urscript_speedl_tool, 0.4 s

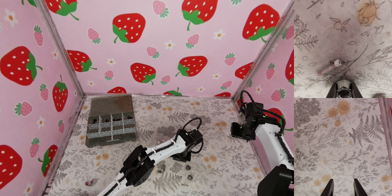R 460 729 398, 9 95 31, 96 0 -28, 31. L 176 875 328, 2 100 4, 97 -1 -24, 23. Camera 890, 0 75 67, 100 0 0

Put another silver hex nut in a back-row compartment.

speedl(in_tool([0.000, 0.000, 0.000, 0.00, 0.00, 0.00]), a=5) # right
rq_move(171) # right
speedl(in_tool([0.020, -0.016, -0.177, -0.22, 0.24, -0.01]), a=5) # left
rq_move(255) # left
